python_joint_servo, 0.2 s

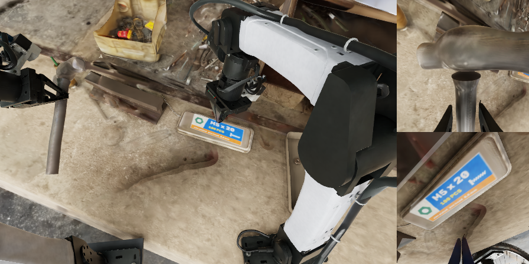R joints 16 114 96 -82 -9 80, 318 -97 101, -20 11 -97, -89 -44 13, 0. L joints 26 103 87 -64 35 26, 375 297 152, 37 -44 -82, -14 -90 42, 29. Camera 48 4 562, 45 -8 -89, -9 -100 4
right.servo_j([0.285, 1.984, 1.678, -1.432, -0.158, 1.399])
right.gripper.move(0.000)
left.servo_j([0.449, 1.803, 1.523, -1.119, 0.603, 0.449])
left.gripper.move(0.029)

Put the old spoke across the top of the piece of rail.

right.servo_j([0.274, 1.932, 1.676, -1.413, -0.169, 1.394])
left.servo_j([0.448, 1.807, 1.518, -1.161, 0.660, 0.466])
left.gripper.move(0.000)
